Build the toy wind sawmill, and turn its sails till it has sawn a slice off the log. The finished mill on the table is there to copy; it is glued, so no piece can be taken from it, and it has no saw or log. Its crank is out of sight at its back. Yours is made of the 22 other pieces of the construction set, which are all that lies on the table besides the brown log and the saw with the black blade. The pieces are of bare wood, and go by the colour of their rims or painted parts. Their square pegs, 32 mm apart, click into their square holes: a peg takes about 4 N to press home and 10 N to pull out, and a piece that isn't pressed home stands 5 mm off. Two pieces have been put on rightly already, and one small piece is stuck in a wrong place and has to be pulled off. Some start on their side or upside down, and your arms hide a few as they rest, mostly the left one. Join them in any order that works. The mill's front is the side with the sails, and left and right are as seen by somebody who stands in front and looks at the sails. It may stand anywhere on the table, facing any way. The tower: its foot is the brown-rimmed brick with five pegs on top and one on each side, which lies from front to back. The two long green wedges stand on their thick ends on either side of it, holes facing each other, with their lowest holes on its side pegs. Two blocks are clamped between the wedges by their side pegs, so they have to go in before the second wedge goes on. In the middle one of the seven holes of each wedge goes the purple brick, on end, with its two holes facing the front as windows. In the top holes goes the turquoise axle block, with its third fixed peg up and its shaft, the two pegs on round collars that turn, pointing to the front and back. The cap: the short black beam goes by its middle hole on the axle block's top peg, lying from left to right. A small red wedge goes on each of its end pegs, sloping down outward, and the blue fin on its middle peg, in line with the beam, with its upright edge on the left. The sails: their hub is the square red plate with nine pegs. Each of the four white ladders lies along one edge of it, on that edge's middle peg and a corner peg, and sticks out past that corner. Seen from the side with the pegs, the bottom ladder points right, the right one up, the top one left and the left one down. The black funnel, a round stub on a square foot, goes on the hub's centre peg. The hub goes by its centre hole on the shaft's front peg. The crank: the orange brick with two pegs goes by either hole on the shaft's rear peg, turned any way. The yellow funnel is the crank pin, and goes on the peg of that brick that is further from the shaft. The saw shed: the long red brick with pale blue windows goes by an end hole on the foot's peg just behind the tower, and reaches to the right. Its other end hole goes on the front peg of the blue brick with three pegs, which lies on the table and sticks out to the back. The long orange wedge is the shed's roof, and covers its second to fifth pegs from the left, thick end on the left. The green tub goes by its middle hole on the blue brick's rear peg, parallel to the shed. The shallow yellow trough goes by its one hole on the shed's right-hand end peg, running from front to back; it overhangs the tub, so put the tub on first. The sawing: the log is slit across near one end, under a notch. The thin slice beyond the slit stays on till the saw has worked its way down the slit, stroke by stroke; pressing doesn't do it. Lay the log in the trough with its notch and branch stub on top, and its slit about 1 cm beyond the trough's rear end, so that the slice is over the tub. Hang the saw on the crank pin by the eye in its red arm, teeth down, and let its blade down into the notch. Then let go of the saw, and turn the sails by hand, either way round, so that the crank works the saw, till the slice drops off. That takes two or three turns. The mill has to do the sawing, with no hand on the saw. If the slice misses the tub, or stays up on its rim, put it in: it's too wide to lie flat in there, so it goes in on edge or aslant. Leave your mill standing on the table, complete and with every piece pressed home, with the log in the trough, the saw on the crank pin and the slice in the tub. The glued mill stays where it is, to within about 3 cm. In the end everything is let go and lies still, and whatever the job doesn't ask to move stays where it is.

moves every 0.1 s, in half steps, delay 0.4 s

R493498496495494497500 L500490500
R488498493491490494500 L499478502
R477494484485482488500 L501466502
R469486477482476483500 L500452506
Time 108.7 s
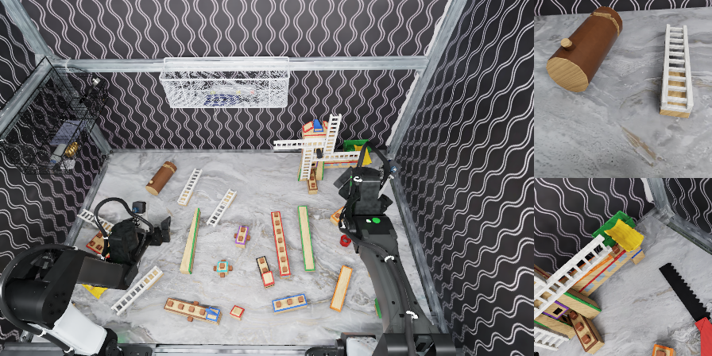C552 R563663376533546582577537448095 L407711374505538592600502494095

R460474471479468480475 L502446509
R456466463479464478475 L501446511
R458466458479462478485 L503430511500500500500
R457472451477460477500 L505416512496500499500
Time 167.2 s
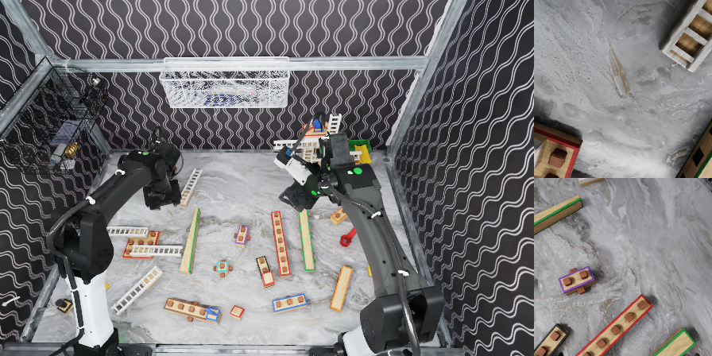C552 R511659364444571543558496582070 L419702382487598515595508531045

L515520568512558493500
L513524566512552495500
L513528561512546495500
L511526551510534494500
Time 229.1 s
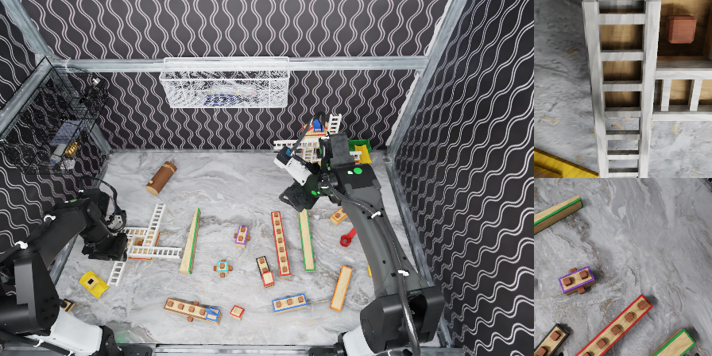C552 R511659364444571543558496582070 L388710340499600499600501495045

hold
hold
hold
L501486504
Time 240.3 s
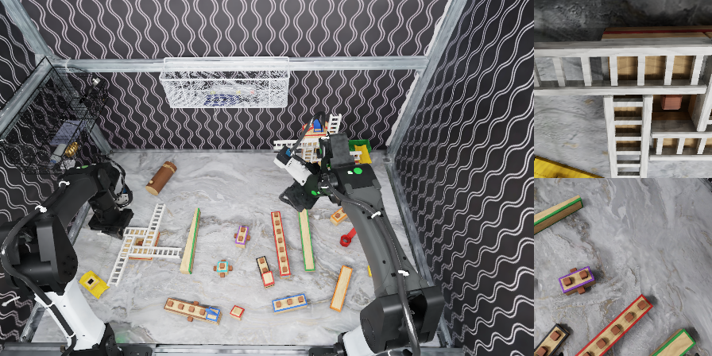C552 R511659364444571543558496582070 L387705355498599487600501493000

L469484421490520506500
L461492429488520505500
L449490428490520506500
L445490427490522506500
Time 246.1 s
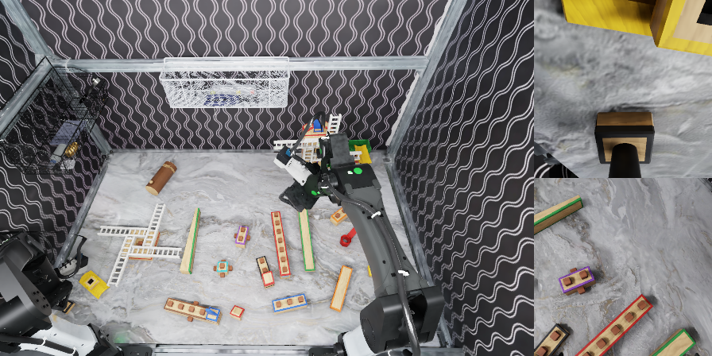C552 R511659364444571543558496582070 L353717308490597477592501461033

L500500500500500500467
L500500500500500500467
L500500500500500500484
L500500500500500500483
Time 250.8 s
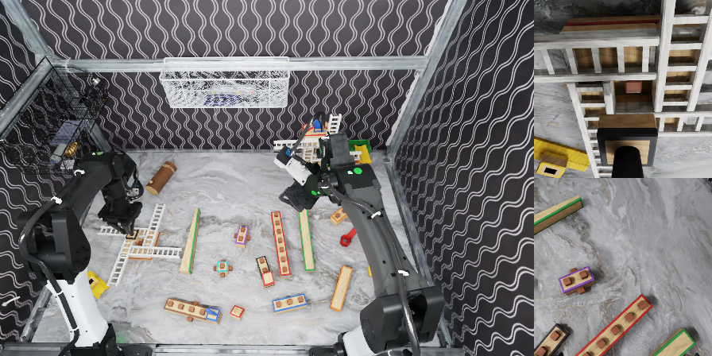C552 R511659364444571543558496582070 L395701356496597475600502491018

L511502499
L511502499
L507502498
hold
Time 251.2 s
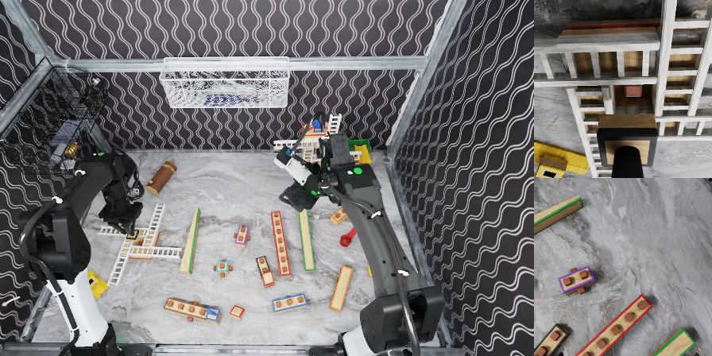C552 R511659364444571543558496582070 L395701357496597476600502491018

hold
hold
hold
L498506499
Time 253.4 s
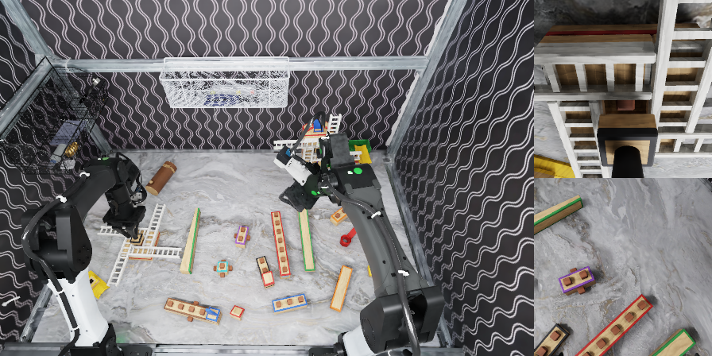C552 R511659364444571543558496582070 L396706356498597475600501494018

hold
hold
hold
L500502500
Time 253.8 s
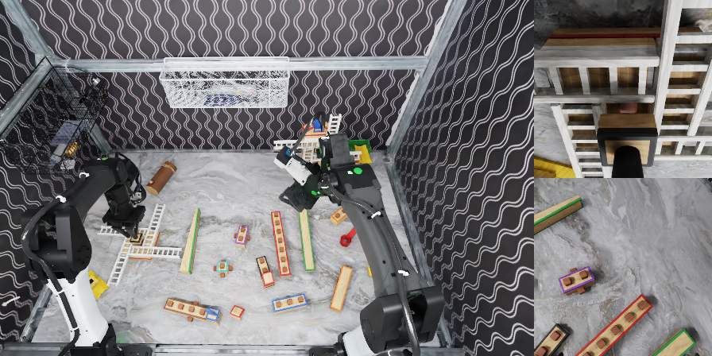C552 R511659364444571543558496582070 L396706356498597475600501494018

L500504500
L500506500
L500506500
L501506498
L500506500
L501506498
L500506500
L501506498
L500506500
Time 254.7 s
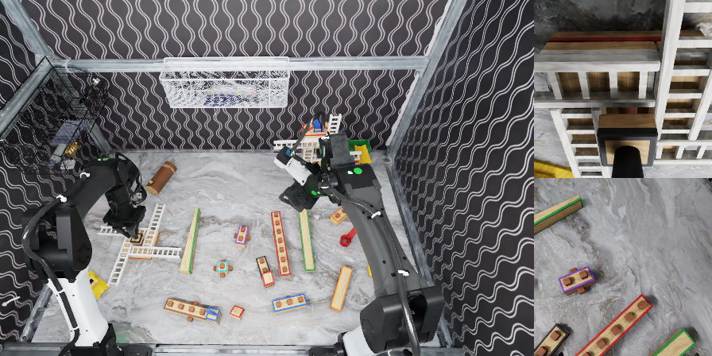C552 R511659364444571543558496582070 L396707357498597475600501494018

L501506498
L500506500
L501506498
L500506500
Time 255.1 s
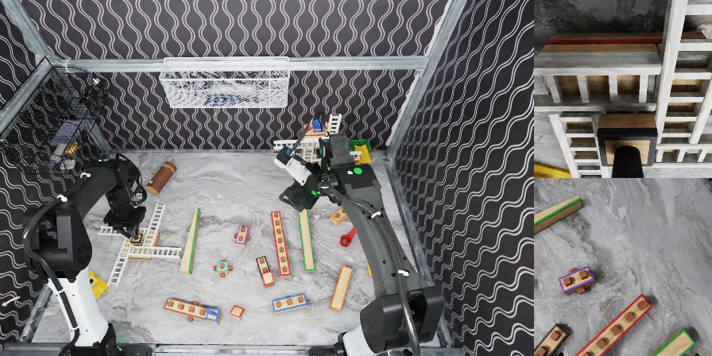C552 R511659364444571543558496582070 L396708357498597475600501494018

L500508500
L500508500
L500508500
L500506500
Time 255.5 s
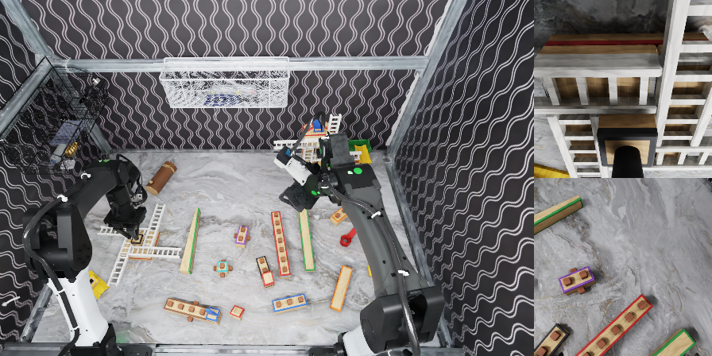C552 R511659364444571543558496582070 L396708356498597475600501494018

L500506500
L500506500
L500506500
L500506500
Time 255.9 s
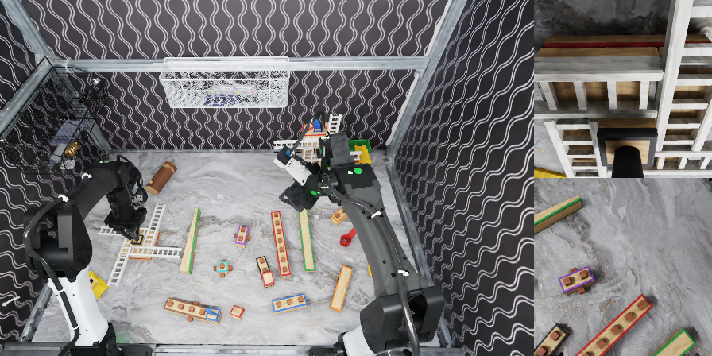C552 R511659364444571543558496582070 L396709356498597475600501494018

L500506500
L500506500
L500508500
L500508500
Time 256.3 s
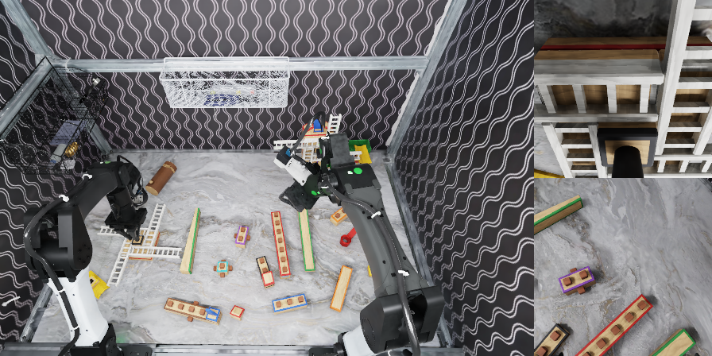C552 R511659364444571543558496582070 L396710356498597475600501494018

L500508500
L500506500
L500506500
L500506500
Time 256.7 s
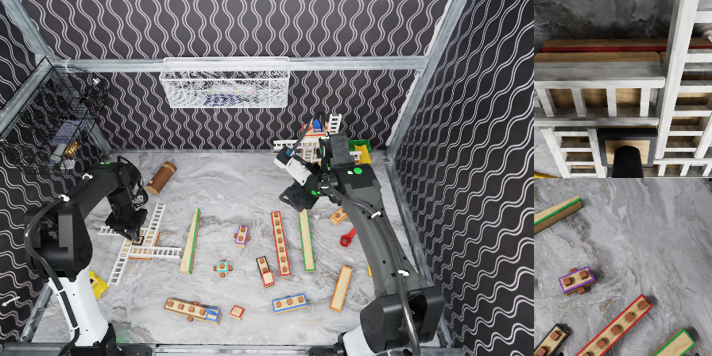C552 R511659364444571543558496582070 L396710356498597475600501494018

L500508500
L500508500
L500508500
L500506500
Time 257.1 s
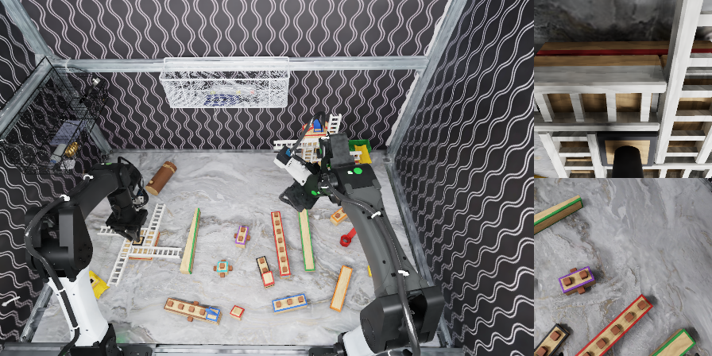C552 R511659364444571543558496582070 L396711356498597475600501494018

L499506502
L499510502
L499512502
L499516502
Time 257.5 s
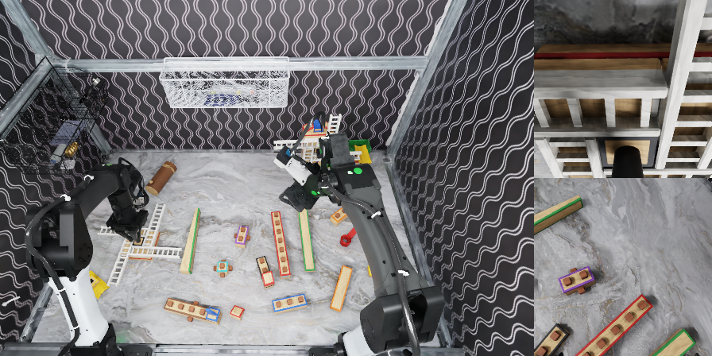C552 R511659364444571543558496582070 L396712356498597475600500494018

L499518502
L500520500
L500522500
L500520500
L500514500
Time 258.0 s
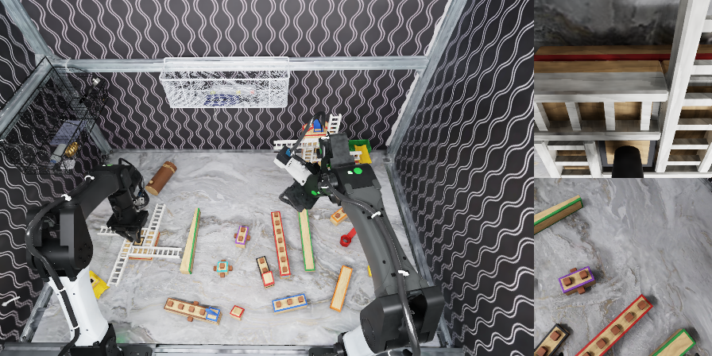C552 R511659364444571543558496582070 L396713356498597475600500494018

L500514500
L500514500
L500514500
L500514500
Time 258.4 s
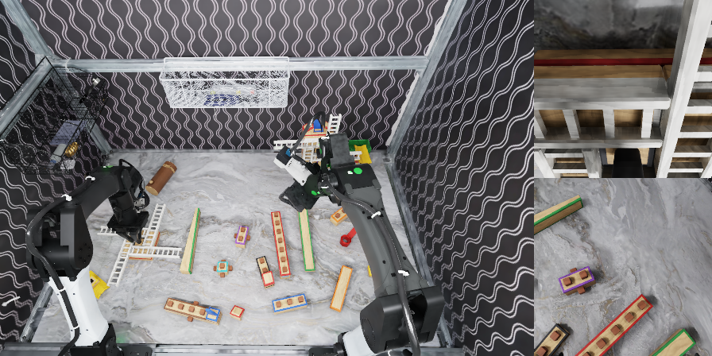C552 R511659364444571543558496582070 L396714356498597475600500494018

L500514500
L500514500
L500514500
L500514500
L500514500
L500514500
L500514500
L500508500
L500502500
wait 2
L500504500500500500517
L500504500500500500517
L500502500500500500514
hold
L500494500
L500494500
L500488500
L500482500500500500500
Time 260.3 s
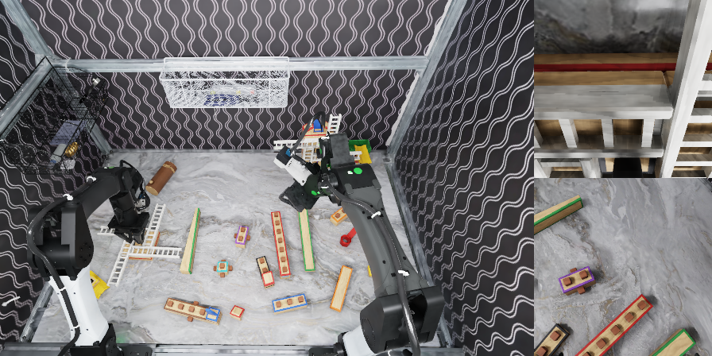C552 R511659364444571543558496582070 L396715356498597475600500494033

L499470502
L501460504
L499448510
L499442510
L499442510
L500446508
L500464500
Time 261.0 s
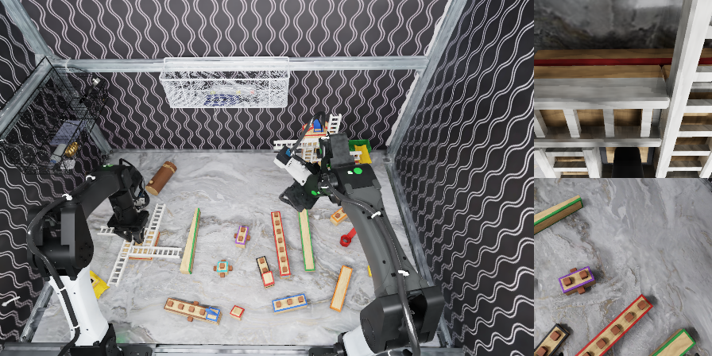C552 R511659364444571543558496582070 L396713357498597475600500494033

L500480494494500500500
L501492490494500500500
L500494494
L501494496
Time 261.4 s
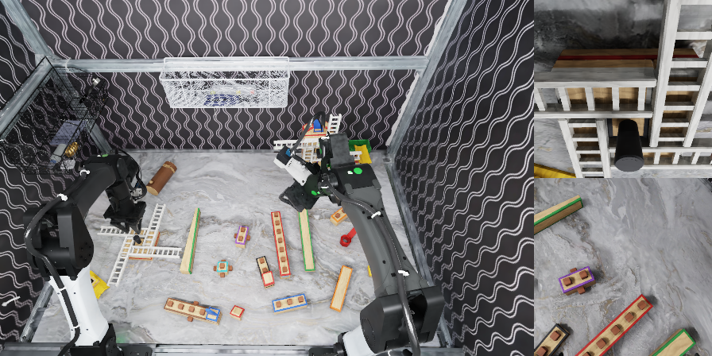C552 R511659364444571543558496582070 L396705360498597478600501494033

L501494498
L501496498
hold
hold
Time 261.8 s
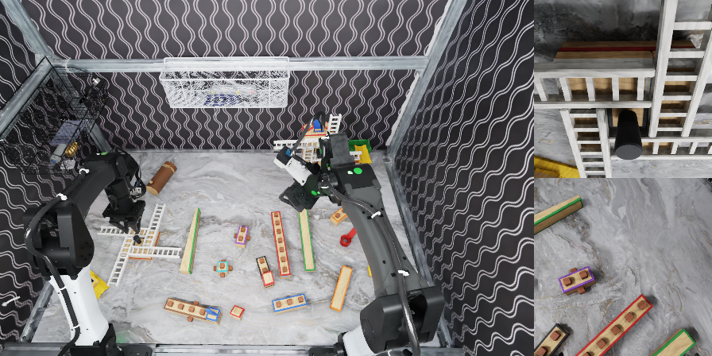C552 R511659364444571543558496582070 L396704359498597476600500494033

hold
hold
R523508500498508499500
R546518500497514497500
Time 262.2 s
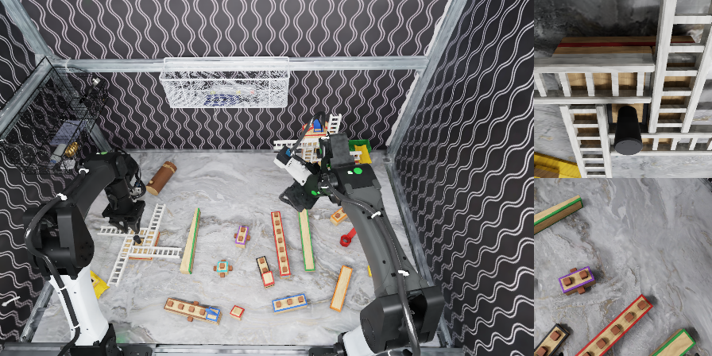C552 R511659364444571543558496582070 L396703359498597475600500494033

R569530496495522497464
R586532494497526495464
R583526493499526496480
R581524491502526494500
R580526488500526494500
R585532485498528493500
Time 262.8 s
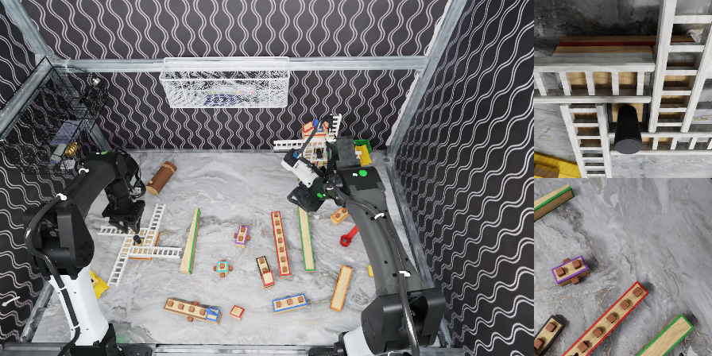C552 R517663364448573544563499578044 L396703359498597475600500495033

R560522491500520494500
R559524487500520494500
R562528484500520494500
R577534475497526495500
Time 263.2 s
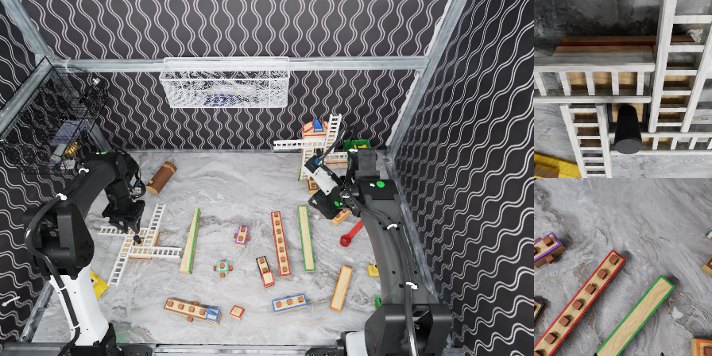C552 R530668362456575549574499568034 L396703359498597475600500495033

R561524481500520494500
R556524478500520494500
R557530474500522494500
R569538465498526493500
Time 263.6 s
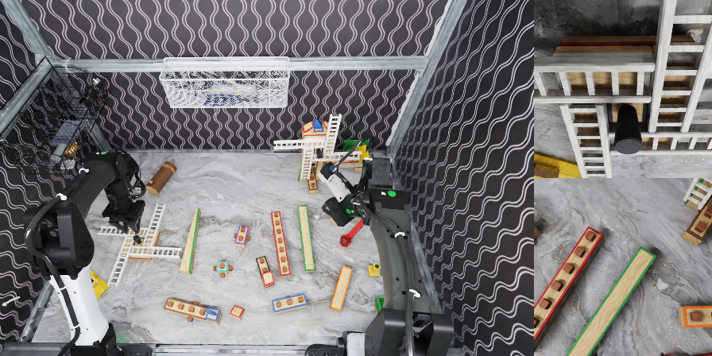C552 R540673360463577551581500559034 L396703359498597475600500495033

R556528476498520493500
R553528473497520495500
R554532467497522495500
R564544453495528495500
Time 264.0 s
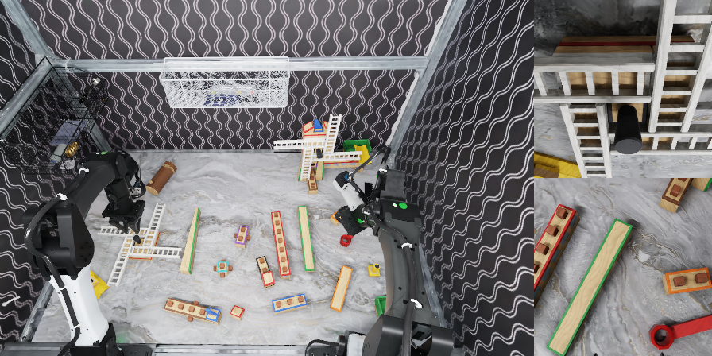C552 R549678356470579554587500549034 L396703359498597475600500495033

R549530465497520495500
R544530466498520493500
R547536463498522493500
R555548449493528494500
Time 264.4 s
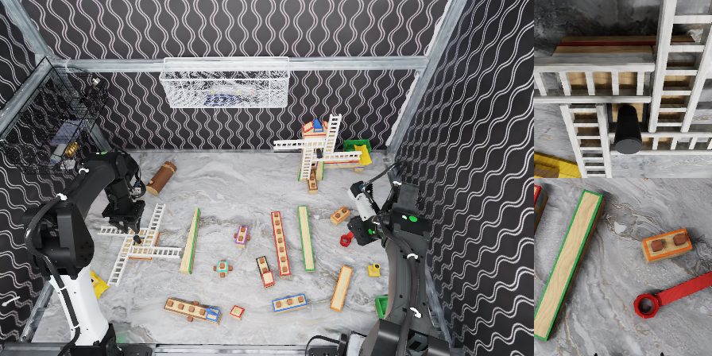C552 R558683351478581554593501537034 L396703359498597475600500495033

R544534460495520495500
R539534461495520495500
R539540455495522495500
R544550443493526496500
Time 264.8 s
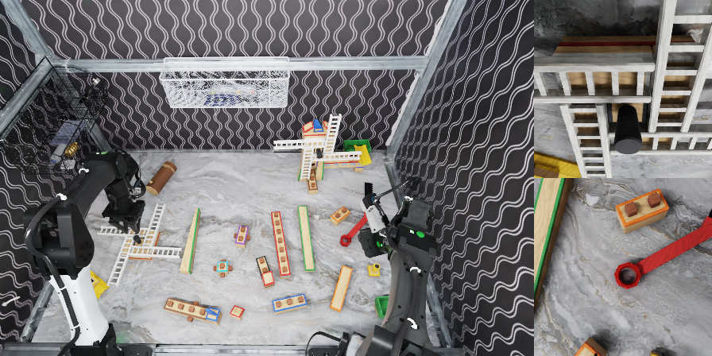C552 R565689345485583555597500525034 L396703359498597475600500495033

R532536457495520497500
R527532468495516495500
R522530473497514495500
R523534469497516495500
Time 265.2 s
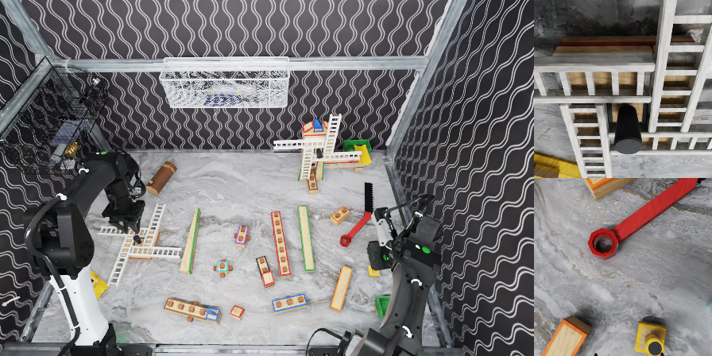C552 R571695338493584553599501513034 L396703359498597475600500495033

R520530470497514497500
R516520479497510497500
R510518492499506498500
R506518500
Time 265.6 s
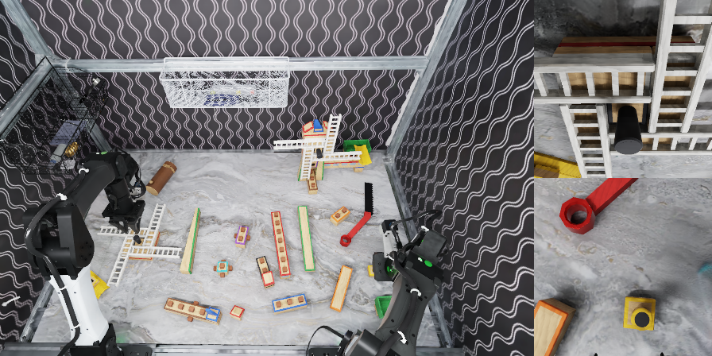C552 R575700333498586551600500503034 L396703359498597475600500495033

R505522503
R503524505
R505526505
R503526505
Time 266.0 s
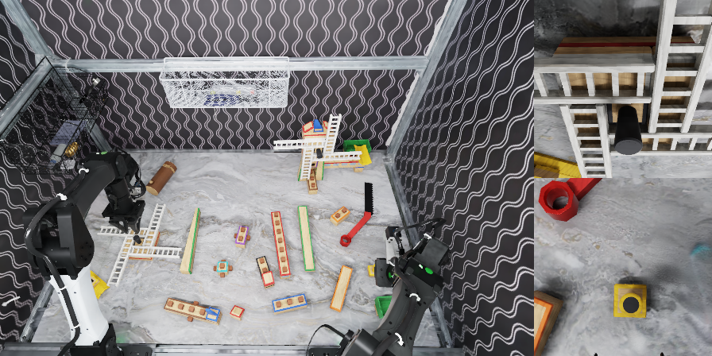C552 R577703330501586551600500499034 L396703359498597475600500495033

R501520504
R499514502
R500510500
R499510498
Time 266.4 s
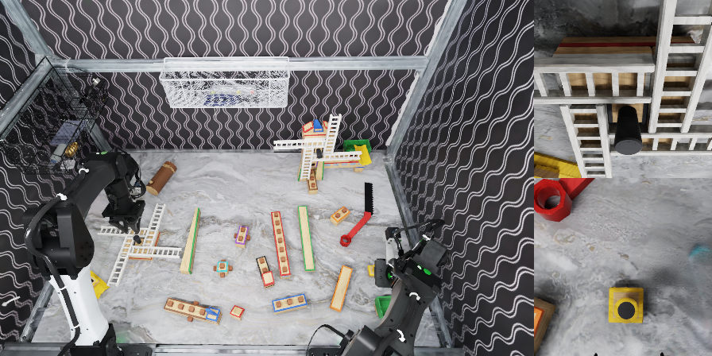C552 R577705331502586551600499498034 L396703359498597475600500495033

R499510498
R499510496
R499510496
R499508498
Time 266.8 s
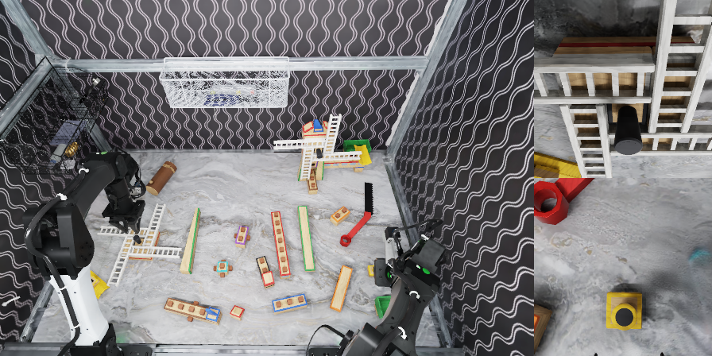C552 R578706332502586552600499498034 L396703359498597475600500495033

R499504498
hold
hold
hold
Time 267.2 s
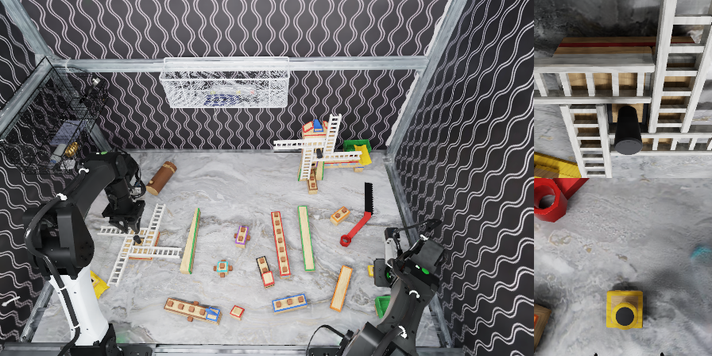C552 R578707332502586551600499497034 L396703359498597475600500495033

R501504504
R502508509501500498500
R503514513
R504516516502500499500
R506516516
R506516516
R504514516
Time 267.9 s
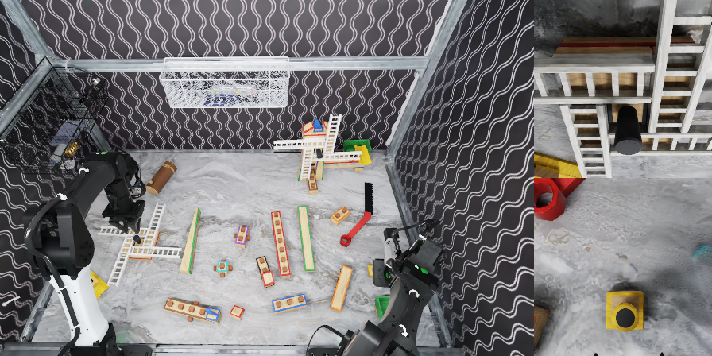C552 R577708332502587550600499497034 L396703359498597475600500495033

R504516516
R504518516
R504518516
R504516516
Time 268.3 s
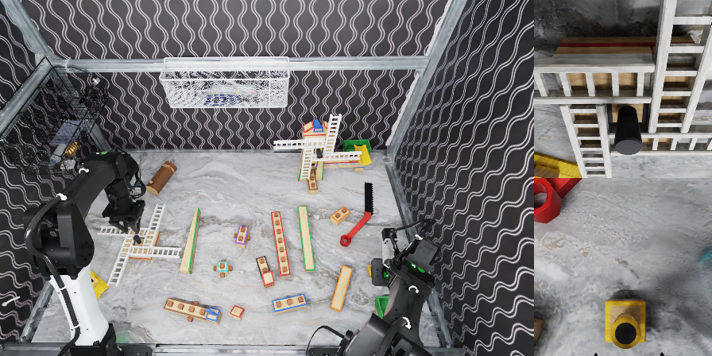C552 R578711334502587550600499497034 L396703359498597475600500495033

R505512514
R505510514
R503512511
R501510511
